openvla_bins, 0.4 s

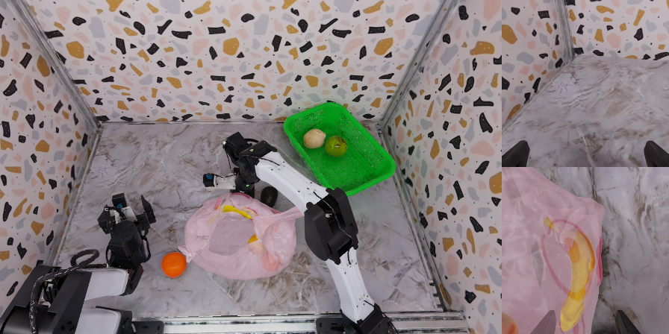R -46 93 937, -30 53 80, 1 -83 55, 50. L -367 109 889, -39 -65 65, 92 -26 29, 94. Camera 924, 1 -56 -83

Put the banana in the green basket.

127 128 128 128 128 128 136 128 128 128 128 128 128 255
